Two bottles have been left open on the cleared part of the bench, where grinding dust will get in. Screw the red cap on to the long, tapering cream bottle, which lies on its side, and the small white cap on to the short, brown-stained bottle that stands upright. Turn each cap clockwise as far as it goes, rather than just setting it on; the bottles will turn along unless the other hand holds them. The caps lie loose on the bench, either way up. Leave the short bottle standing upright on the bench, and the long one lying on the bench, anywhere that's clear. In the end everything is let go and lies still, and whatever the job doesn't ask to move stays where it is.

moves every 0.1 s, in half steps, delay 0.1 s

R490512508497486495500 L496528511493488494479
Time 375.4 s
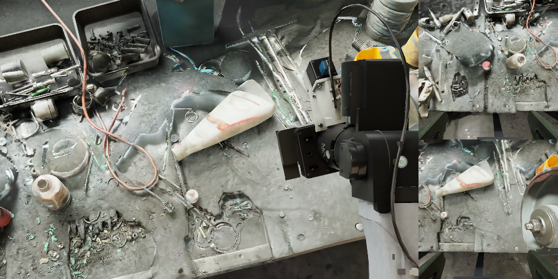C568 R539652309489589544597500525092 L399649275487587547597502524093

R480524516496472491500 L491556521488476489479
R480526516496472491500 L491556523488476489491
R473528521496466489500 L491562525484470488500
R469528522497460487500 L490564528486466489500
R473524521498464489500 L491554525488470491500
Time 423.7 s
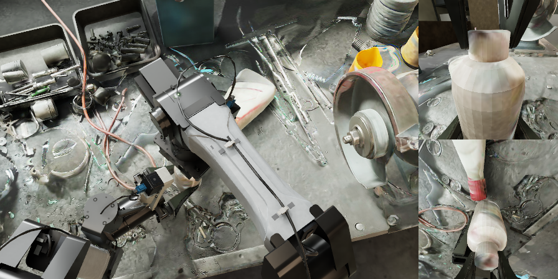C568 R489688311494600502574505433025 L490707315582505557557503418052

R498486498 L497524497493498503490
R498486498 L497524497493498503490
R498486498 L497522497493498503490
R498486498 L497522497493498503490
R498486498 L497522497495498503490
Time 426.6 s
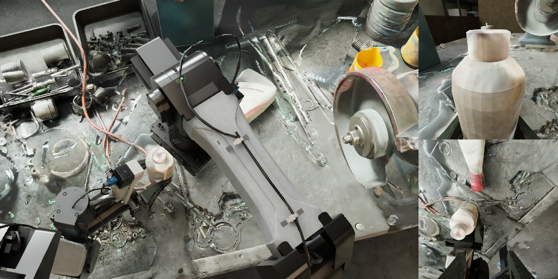C568 R489675310493600501574506433047 L474708319578508561561502421052

R503508505 L445506500
R502502502 L448506493502502502490
L443508488
L427508488500502502490
L444506492
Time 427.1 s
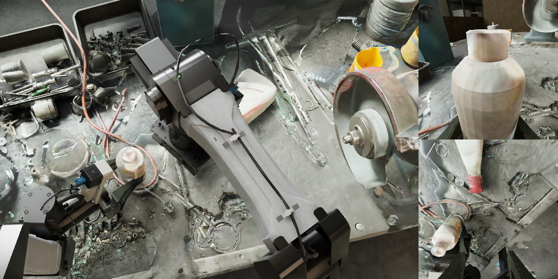C568 R490676311495600500574504432047 L459709319577508564564504423052

L450506485502502500490
L445504480
L429506477502502500490
L446504482
L452504477
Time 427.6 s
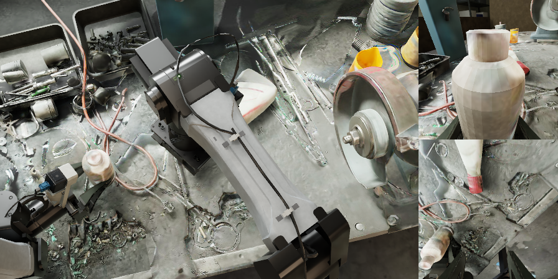C568 R490676311495600500574504432047 L442709318574508567567505426052

L449504471500504500490
L433504467502502498490
L451504473
L455506470
L451508463502506498490
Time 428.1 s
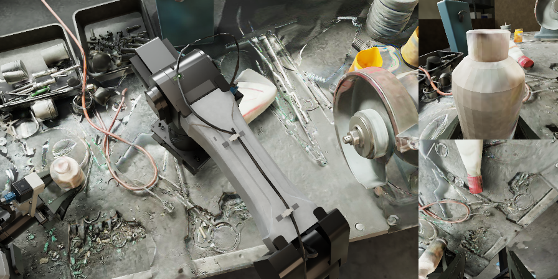C568 R490676311495600500574504432047 L430708314573506568568506427052

L445510462502504498490
L464522470
L487536477499506496490
L503546484495506495490
L504556489490504492490
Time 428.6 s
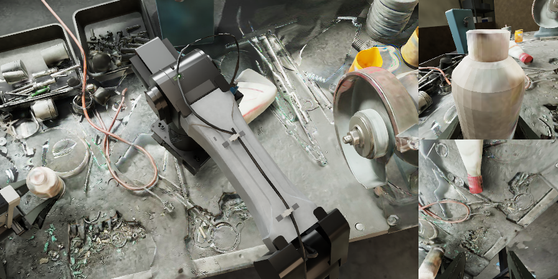C568 R490676311495600500574504432047 L421708309572504569568512428052

L506548493489502494490
L503540497491502494490
L503534497491502494490
L502534498491502494490
L502530498493502496490
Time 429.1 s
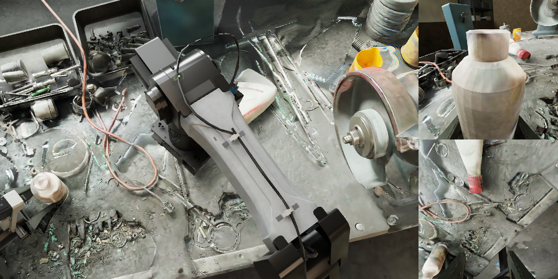C568 R490676311495600500574504432047 L421712308573504568568509427052

L500526500495502497490
L500526500495500497540
L500524500493500494540
L500526500493500494531
L500524500493500494500
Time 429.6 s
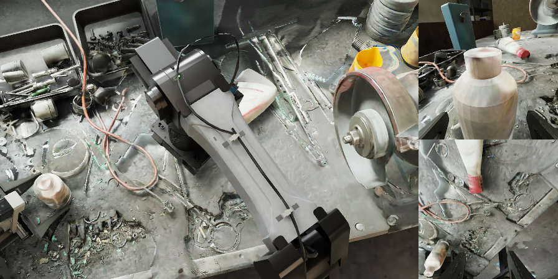C568 R490676311495600500574504432047 L421713308573504568567510427091

L500514500495500497500
L500506502
hold
L486496487498496500500
L475492472498490500500
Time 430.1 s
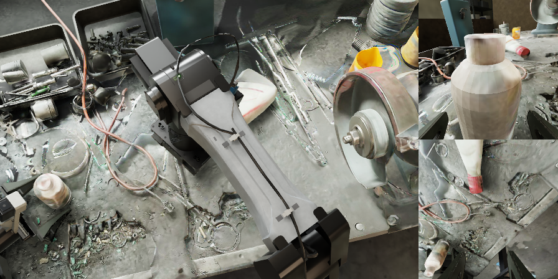C568 R490676311495600500574504432047 L421716308573504568567507427091

L481490473500492500500
L486484468502492502500
L488480469505494503500
L484476468505492505500
L490478478505496503500
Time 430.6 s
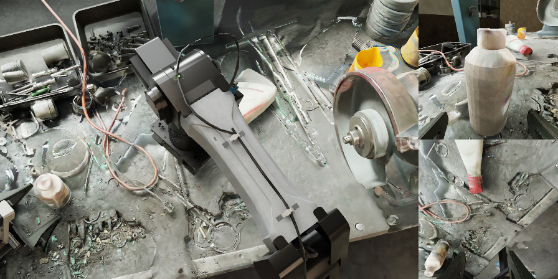C568 R490676311495600500574504432047 L416716303568505573573503431091

L496478481505496505500
L496482481505496505500
L496482481505496503500
L494482482505496503500
L496484481502496502500
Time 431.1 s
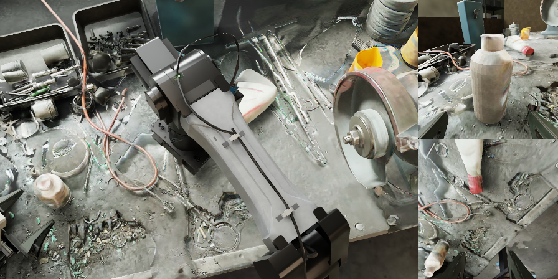C568 R490676311495600500574504432047 L413714300565504576575506435091

L496486479500494500500
L499482484
L503484488
L506486493
L506484493
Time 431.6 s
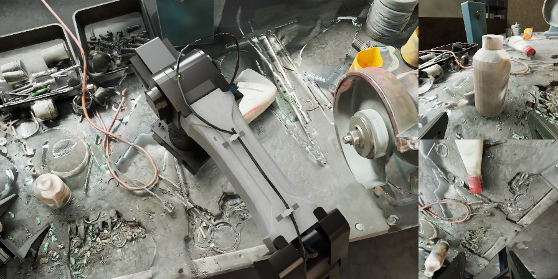C568 R490676311495600500574504432047 L411714298563504577577505437091

L506486493
L503488497
L502492498
L502496498
hold
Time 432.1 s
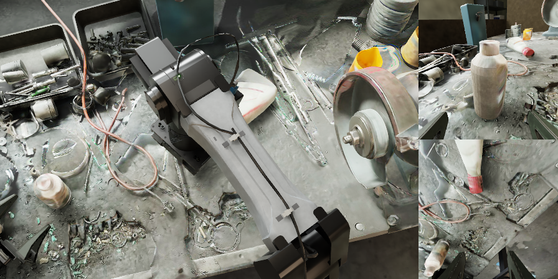C568 R490676311495600500574504432047 L412712298563504577577506437091

hold
hold
hold
hold
hold
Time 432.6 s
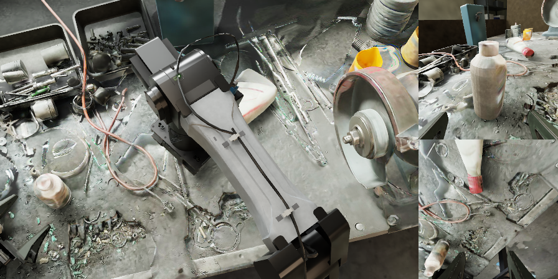C568 R490676311495600500574504432047 L412712297563504577577506437091

hold
hold
hold
hold
hold
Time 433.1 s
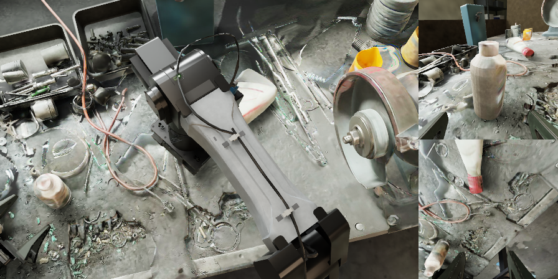C568 R490676311495600500574504432047 L412712297563504577577506437091

hold
hold
hold
hold
hold
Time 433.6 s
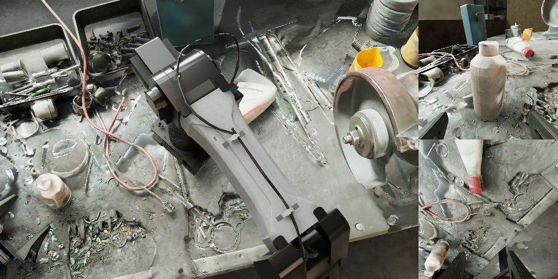C568 R490676311495600500574504432047 L412712297563504577577506437091

done
